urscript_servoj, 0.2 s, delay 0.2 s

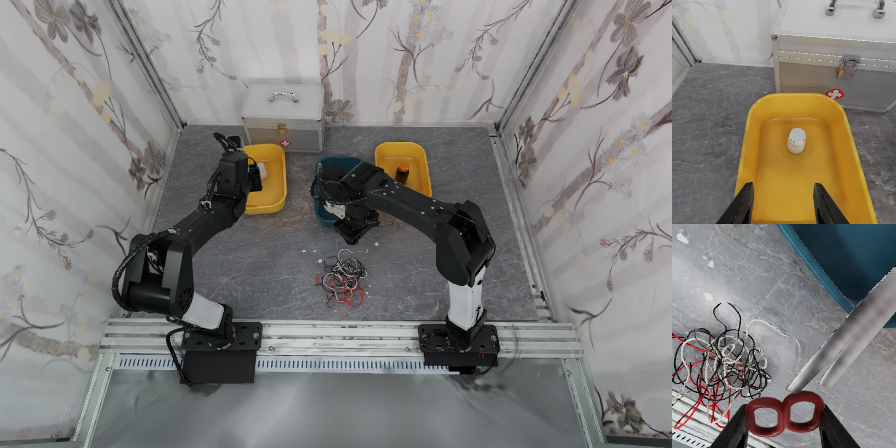R joints 48 109 94 -75 1 3, 237 -38 122, 0 -2 -100, 71 -70 1, 48. L joints -11 85 48 4 -15 -9, 421 269 164, 85 10 -52, 11 -99 -1, 44. Camera -193 6 963, 48 1 -88, 1 -100 0
servoj([0.8420, 1.9076, 1.6387, -1.3106, 0.0119, 0.0463]) # right
rq_move(128) # right
servoj([-0.1879, 1.4754, 0.8329, 0.0630, -0.2536, -0.1639]) # left
rq_move(139) # left

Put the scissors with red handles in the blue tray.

servoj([0.7371, 2.3016, 2.2503, -1.5343, 0.0062, 0.5131]) # right
rq_move(245) # right
